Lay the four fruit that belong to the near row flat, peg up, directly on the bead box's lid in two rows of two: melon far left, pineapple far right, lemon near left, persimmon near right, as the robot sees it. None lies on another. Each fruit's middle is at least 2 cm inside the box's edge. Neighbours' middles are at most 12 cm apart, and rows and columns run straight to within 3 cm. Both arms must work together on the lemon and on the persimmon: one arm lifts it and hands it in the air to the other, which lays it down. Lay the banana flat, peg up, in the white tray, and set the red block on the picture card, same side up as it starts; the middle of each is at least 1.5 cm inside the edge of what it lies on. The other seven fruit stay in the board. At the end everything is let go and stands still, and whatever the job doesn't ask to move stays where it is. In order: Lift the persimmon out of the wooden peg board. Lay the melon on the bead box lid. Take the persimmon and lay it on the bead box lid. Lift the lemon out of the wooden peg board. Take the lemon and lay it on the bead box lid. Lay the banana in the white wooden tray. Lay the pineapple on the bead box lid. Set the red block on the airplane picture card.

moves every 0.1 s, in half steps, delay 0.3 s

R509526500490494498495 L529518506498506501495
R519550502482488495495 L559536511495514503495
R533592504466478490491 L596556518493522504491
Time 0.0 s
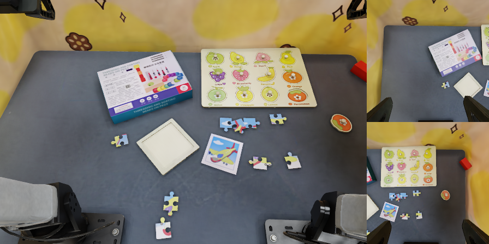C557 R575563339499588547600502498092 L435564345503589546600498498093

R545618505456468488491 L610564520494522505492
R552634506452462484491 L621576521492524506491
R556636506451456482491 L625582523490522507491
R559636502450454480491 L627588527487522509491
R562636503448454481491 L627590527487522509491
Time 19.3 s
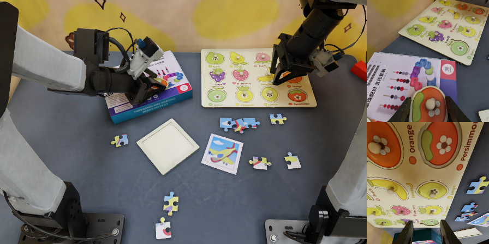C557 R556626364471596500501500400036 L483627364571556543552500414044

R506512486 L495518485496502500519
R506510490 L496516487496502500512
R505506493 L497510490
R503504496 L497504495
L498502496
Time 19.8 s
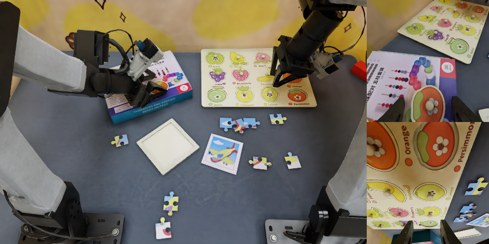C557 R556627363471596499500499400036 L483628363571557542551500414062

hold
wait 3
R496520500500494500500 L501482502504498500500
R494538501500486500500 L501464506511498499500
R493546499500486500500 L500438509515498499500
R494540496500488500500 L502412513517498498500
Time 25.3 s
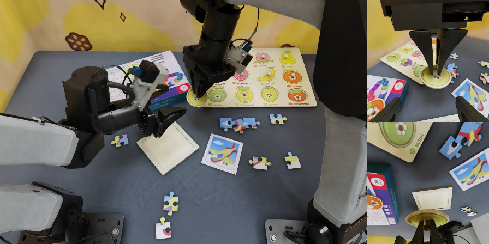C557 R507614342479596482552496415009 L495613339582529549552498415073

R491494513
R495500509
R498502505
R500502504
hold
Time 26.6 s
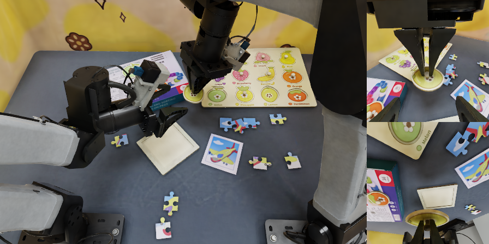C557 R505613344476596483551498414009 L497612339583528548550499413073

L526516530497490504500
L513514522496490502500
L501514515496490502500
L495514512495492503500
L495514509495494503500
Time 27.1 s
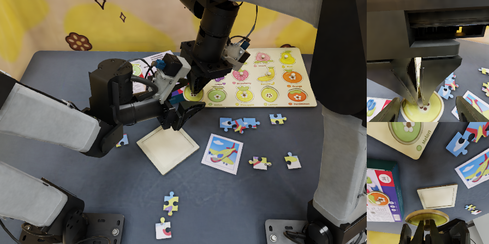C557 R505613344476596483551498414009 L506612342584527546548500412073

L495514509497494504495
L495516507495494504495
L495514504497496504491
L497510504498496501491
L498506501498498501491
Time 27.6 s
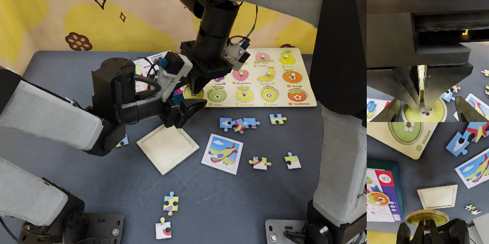C557 R505613344476596483551498414009 L506612344583527548550500413070

L500502500498500501491
L501500497500502500491
L502500495500502500491
L500500496500502500495
L500500496500502500495
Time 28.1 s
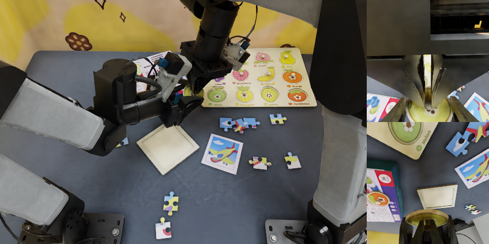C557 R505613344476596483551498414009 L506614345581529550552500415056

L500500496500502500495
L500500496500502500506
L500500496
L501500497
L501500497
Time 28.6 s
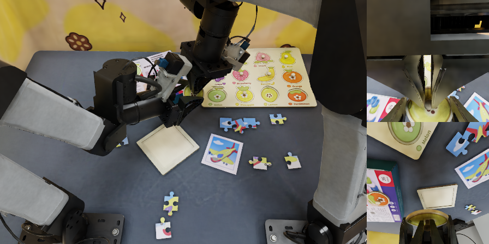C557 R505613344476596483551498414009 L506614345581529550552500415056

L501500497
L501500497
L501500497
L501500497
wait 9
R500500500500500500515
R500500500500500500515
R500500500500500500509
L496498506
L495498507503494501500
L495498507
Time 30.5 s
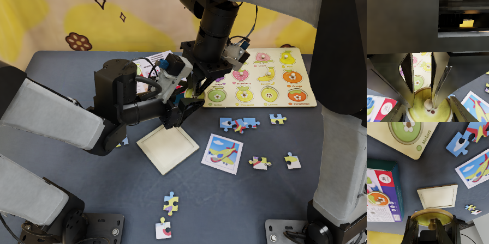C557 R505613344476596483551498414023 L506614343583529547550498413056

R521484512502496499500 L471500496
R544468525504494498500 L449502483
R578480551514472493500 L413508491495498509500
R604504567523450489500 L387514506492500515500
R618532572531430481506 L376500534494506519500
R624546571532418475506 L382482555500514522500
R625552568533412473505 L390468576511518522500
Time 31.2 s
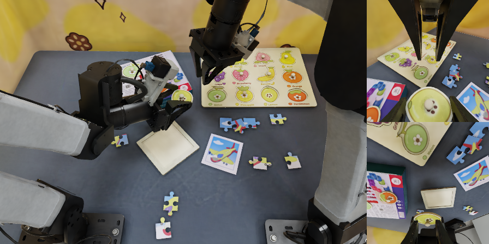C557 R511609350476596487554502416023 L496616343579535550554496416056

R627558560529408468500 L391474582516522523500
R629564550525408465500 L409514565515520522500
R627562549525408465500 L427540556516518519500
R620566539522414467505 L458552532513516514500
R612566534518418469505 L479552517510512506500
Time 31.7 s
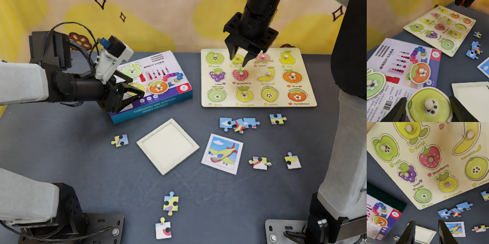C557 R534614368489599507585513449031 L469618353572555543557490418056

R580566514509434473500 L492538511508508503500
R554566500501450479500 L495532507
R526556485493468486500 L497526499
R512546479489480492500 L497520495
R506536477488488495500 L497516495
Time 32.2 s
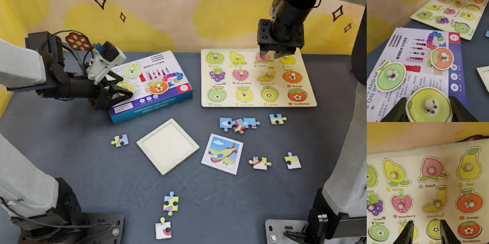C557 R555622381498597526600505492035 L462627359570558542552500414056

R505530478491492495500 L497516495
R505530478490496498500 L496516493496500495519
R505530478490496498500 L497514495496500495519
R505524484492498497500 L499510494497500495511
R504516489 L502506495
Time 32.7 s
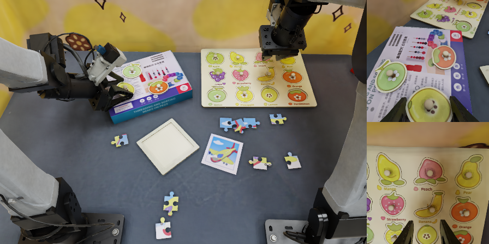C557 R557625381498597526600501503035 L462628360570558542551501414059

R504508494 L502504495
R503504496
hold
hold
hold
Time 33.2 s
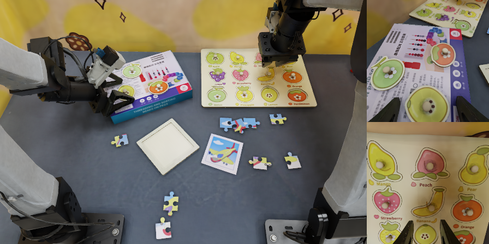C557 R557628379499597522600500505035 L462629359571557541551499414073

hold
R506516504500508500500 L499482503505500502500
R512534510500516500500 L497464508511500504500
R512542510498518501500 L497438508513500505500
R509540505498516501500 L496414511518500505500
R504530503501510502500 L495416518518500505500
R500522504503508501500 L494426523516500505500
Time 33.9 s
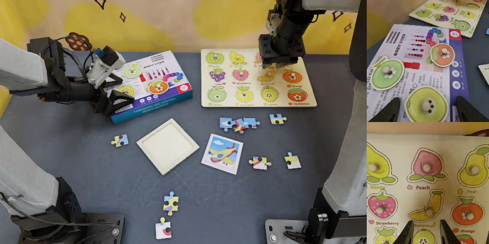C557 R558632379500598522600499502035 L462628358571556541551499414073

R499514503501506502500 L494446521513500505500
R499508503 L496458520513500503500
L495464518513500503500
R499498503 L495464518511500504500
R498498505503504501495 L495464518511500504500
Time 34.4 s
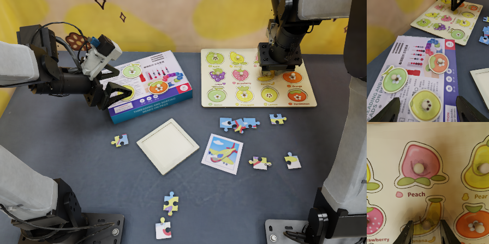C557 R559638379501598521600499499035 L462620358571556543551501414073

R497498504503504501495 L495464518513500503500
R499498503503504501491 L496472515511500504500
R498500501501502502491 L497484508505500502500
R498498501501500502491 L498494505
R499496503501500502491
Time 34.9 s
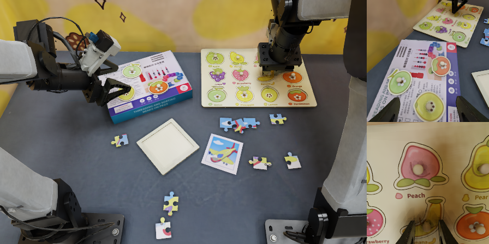C557 R559638379501598521600500497030 L462617359571555544551504414073

R499496503501500502491
R499496503501500502492
R499498503501500502494
R499496503502500499495
R501496502502500499495
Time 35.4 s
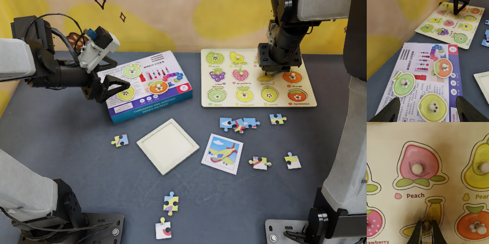C557 R559638379501598521600500497012 L461616360571554545551506414073

R501498502502500499495
R499498503500500500495
R500498500500500500506
hold
hold
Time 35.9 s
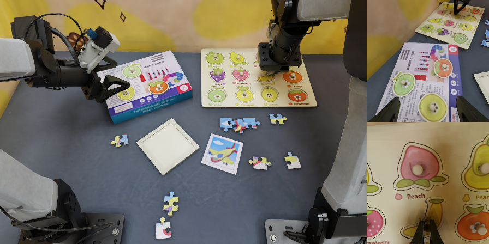C557 R559638379501598522600500496009 L461616360571554545551506414073

hold
R499472507507500501500
R499446512513500500500
R499428516519500502500
R498412519523500502500
R500414518523500502500
R500426513521500501500
R474450488513492500500
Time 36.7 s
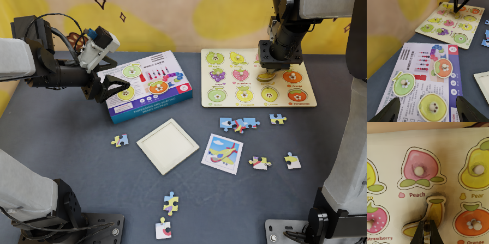C557 R559634380501597525600500496009 L461616360571554545551506414073

R448466463506484499500
R415478430501472497500
R383484412499462498500
R371484401499456498500
R370484399501456497500
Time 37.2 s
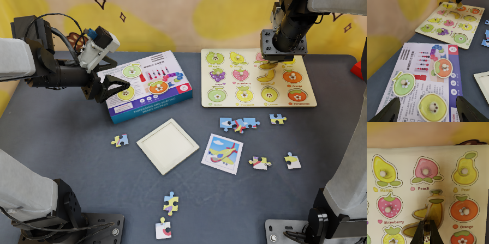C557 R556626378499595532600501500009 L461616360571554545551506414073

R371486396501456497500
R374490393498456496500
R378492393497458495500
R380492392497460495500
R380494392498462496500
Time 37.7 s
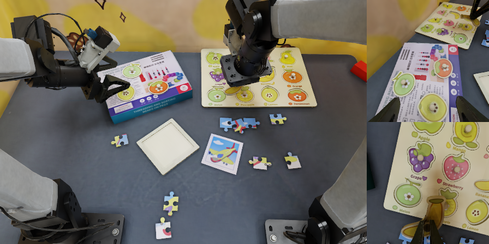C557 R528625357491596527595500530009 L461616360571554545551506414073

R381494394496462497500
R394502403496468497500
R404506418499472498500
R428518448500482500500
R448526472502488499500
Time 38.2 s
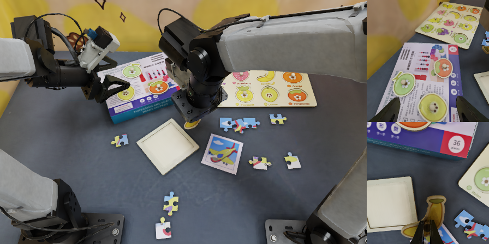C557 R502626334487597519581500558009 L461616360570555545551506414073

R470516493
R483506497
R489498501
R490498503
R490498503
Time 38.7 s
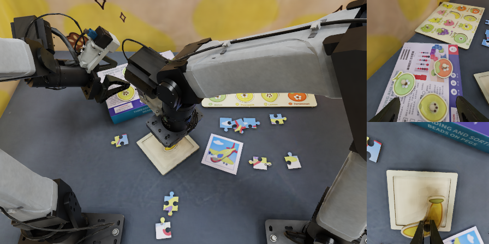C557 R492630325486598515574500567009 L461616360570555545551506414073

R490498503
R492498502
R492498502
R493496504
R495496503
R497496504
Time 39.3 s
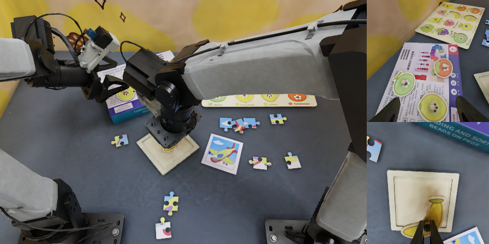C557 R491630324486598516574499568009 L461616360570555545551506414073

hold
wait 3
R499520498
R498542496
R505552493
R521560483494500492500
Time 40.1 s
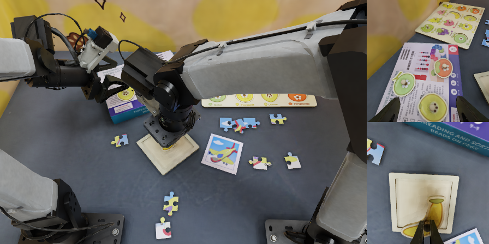C557 R490630325485597517574499568009 L461616360570555545551506414073

R524546481494500492500
R522532482495500494500
R521522483495500494500
R521520483495500494500
R521520483495500494500
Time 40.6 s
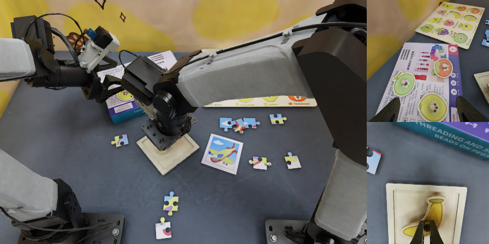C557 R488635326483597519573500568009 L461616360570555545551506414073

R521520483495500494500
R516514488496500495519
R508508494496500497519
R505504496497500499511
R503502496
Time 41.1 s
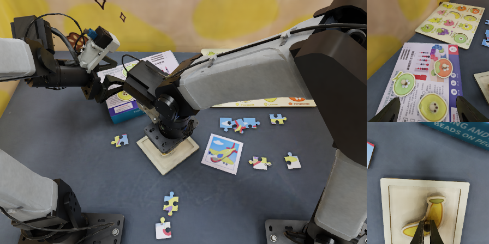C557 R489637325484597518574500568013 L461616360570555545551506414073

R503502496
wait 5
R497482504504500505500
R492464506507500510500
R488438508508500512500
R486412512512500514500
R519414529520514514505
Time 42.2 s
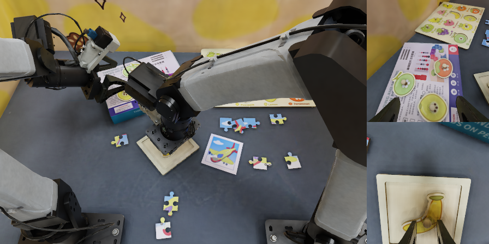C557 R490638324486598517574499568027 L461616360570555545551506414073

R548422548529530515505
R597442557533546508507
R635466567536558500505
R651476571538562497508 L529500499497498504500
R653474572542564495506 L555502500493494508500
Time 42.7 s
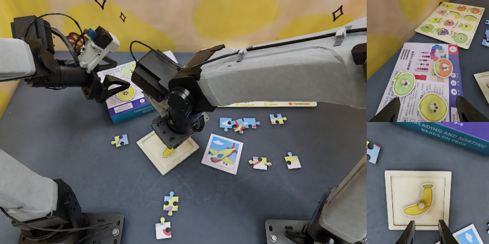C557 R495628326482596524578499563033 L461616360570555545551506414073

R655472571542564495508 L597504497486490512495
R657472570541564493505 L623510491478484513495
R660474568541564493507 L634520488470478517491
R661474564540564491505 L632524493468470520491
R661474559538564490508 L629514508473466522491
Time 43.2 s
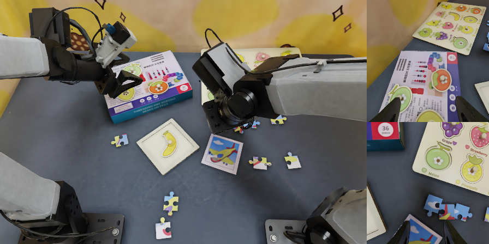C557 R525627337498588547596488525045 L472614362568558545549510413071

R661474557537564489506 L628510520476464523491
R662476554537562489508 L627518518476464523491
R662480550534562488506 L629518517478464524491
R663490542528562489508 L631518518480466523491
R662494539525562488505 L632520520484468521491
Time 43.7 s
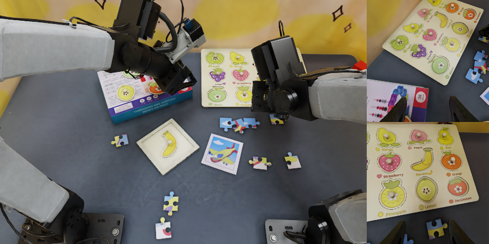C557 R556625351524574563597486479057 L504616359557573537552502415055

R660492540526562489508 L613536518488470517491
R657486543529562490506 L592552515491474513494
R649480554529556490506 L551560508492478511500
R642478562530550492500 L525558506495484509500
R623492560523536493500 L508538503498488505500
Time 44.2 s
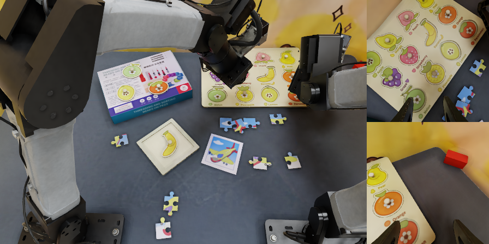C557 R588626360553560559579490439070 L533620361542585532562499421039

R609504558517526494500 L508520503502492504500
R582506549513514494500 L510508502503496501500
R561502543508508494500 L511508499
R536490533506502495500 L511508499
R520480528506500495500 L511508499
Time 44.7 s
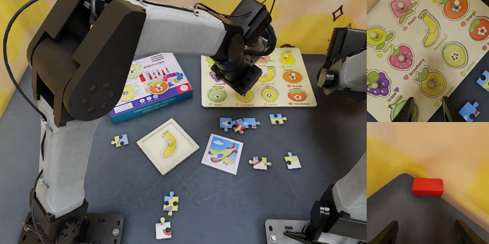C557 R613630370569552550559497420074 L536628361536588531567499426038

R513474522506498495500 L508508498
R512474521506498495500 L504506498
R512474521506500495500
R514474520506500495500
R512480514505500496500
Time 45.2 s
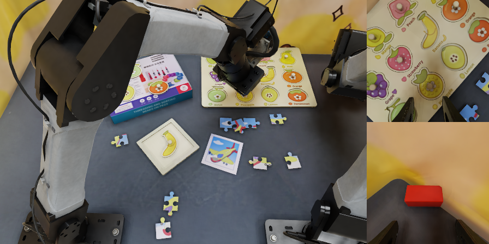C557 R617633372571552548557498418074 L537628361535588532567500426038

R508490507
R504496503
hold
hold
hold
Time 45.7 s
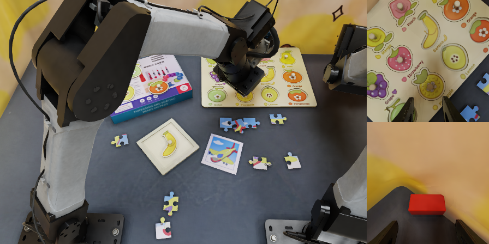C557 R619630375571549550558499418074 L537628361535588532568500426038

hold
R510514506 L509516505
R518526514 L517532507
R521534516 L513542505
R518532514 L505544497
R514522515 L499534498
R514518515 L496532495
